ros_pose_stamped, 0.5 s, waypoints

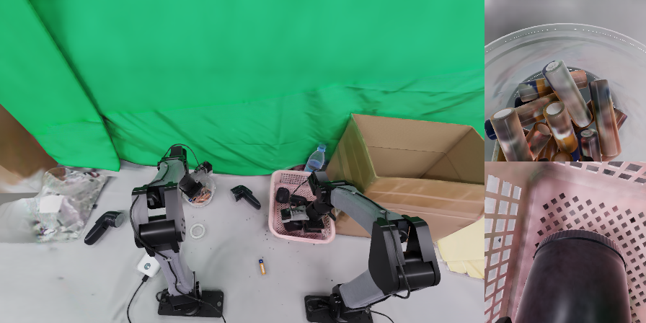R 260 -139 48, -4 26 -97, 99 14 0, 67. L 378 273 53, 20 -18 -96, -64 -77 1, 22. Camera -66 78 817, 63 1 -78, 4 -100 1
right_pose: {position: {x: 0.2602, y: -0.1388, z: 0.0476}, orientation: {x: -0.651, y: -0.747, z: -0.086, w: 0.100}}
right_gripper: {position: 0.0666}
left_pose: {position: {x: 0.3781, y: 0.2731, z: 0.0526}, orientation: {x: 0.931, y: -0.338, z: 0.127, w: 0.053}}
left_gripper: {position: 0.0221}

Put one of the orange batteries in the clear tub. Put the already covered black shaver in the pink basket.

right_pose: {position: {x: 0.2597, y: -0.1387, z: 0.0471}, orientation: {x: -0.651, y: -0.748, z: -0.085, w: 0.101}}
right_gripper: {position: 0.0658}
left_pose: {position: {x: 0.3791, y: 0.2740, z: 0.0553}, orientation: {x: 0.931, y: -0.338, z: 0.126, w: 0.052}}
left_gripper: {position: 0.0217}
